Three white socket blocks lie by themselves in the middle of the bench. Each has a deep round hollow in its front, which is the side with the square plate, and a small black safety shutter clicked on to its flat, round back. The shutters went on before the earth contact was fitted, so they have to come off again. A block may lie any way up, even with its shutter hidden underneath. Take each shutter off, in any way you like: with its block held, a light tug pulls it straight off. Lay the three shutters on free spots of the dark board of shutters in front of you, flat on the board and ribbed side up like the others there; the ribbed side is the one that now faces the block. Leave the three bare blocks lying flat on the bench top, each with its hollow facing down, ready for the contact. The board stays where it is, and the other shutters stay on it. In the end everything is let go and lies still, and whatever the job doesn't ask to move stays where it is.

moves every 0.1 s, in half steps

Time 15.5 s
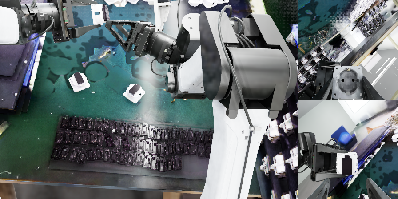C560 R498628365410503544535566566061 L491626370584527547480435573046

R479486519
R482488522
R488490519
R490492518
R490490518
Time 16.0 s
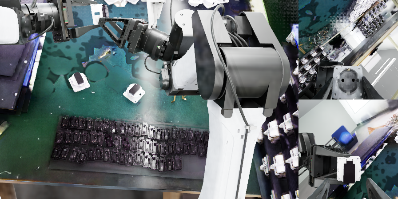C560 R495628366410503544534566567061 L491626370584527547480435573046

R490490518
R488490519
R488490519
R491488518
R495488515
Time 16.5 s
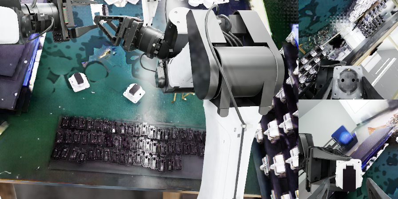C560 R493628367410503544535566567061 L491626370584527547480435573046

R501488514
R501488514
R500488512
R502490510
R501496506
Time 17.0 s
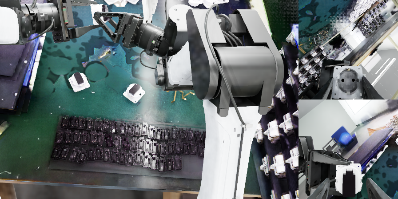C560 R492627369410502545535566567061 L491626370584527547480435573046

hold
hold
hold
hold
R502498500502498500472
